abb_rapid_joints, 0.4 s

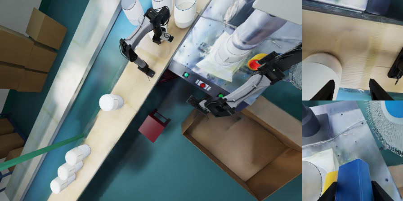R joints -15 90 89 -43 0 0, 425 -426 243, 68 -19 -70, -27 -96 0, 53. L joints -12 88 87 -89 1 68, 251 260 169, -1 0 -100, -98 -18 1, 57. Camera -46 -136 969, -18 21 -96, 55 -78 -28
T_ROB_R: MoveAbsJ [-15.3,89.8,89.0,-43.4,0.3,-0.5], vmax, fine, tool0;
T_ROB_R: g_MoveTo 52.5;
T_ROB_L: MoveAbsJ [-11.9,87.7,86.7,-88.9,0.6,67.8], vmax, fine, tool0;
T_ROB_L: g_MoveTo 56.8;

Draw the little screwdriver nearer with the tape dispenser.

T_ROB_R: MoveAbsJ [-17.5,76.7,81.5,-58.5,5.4,7.2], vmax, fine, tool0;
T_ROB_R: g_MoveTo 32.4;
T_ROB_L: g_MoveTo 57.1;
